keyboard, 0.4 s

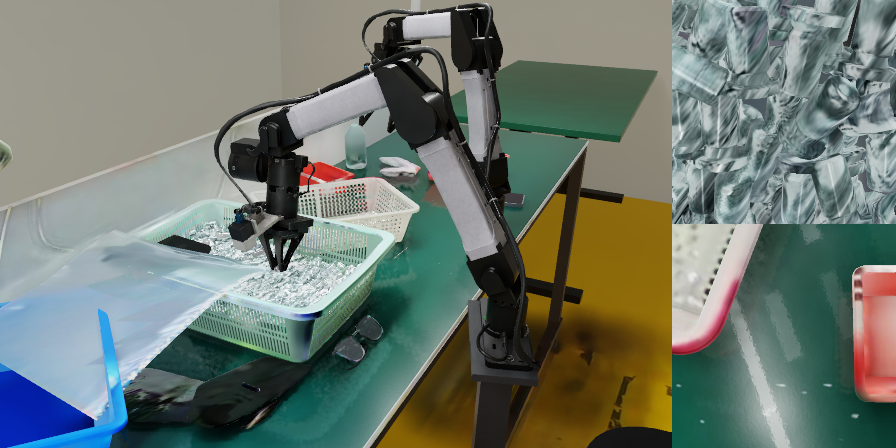R 99 396 1566, -41 84 -36, -66 0 75, 91. L -103 520 1047, -9 98 -19, -79 5 61, 14. Camera 586, 0 39 92, 100 0 0

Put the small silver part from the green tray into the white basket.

L> a1 s1 x14
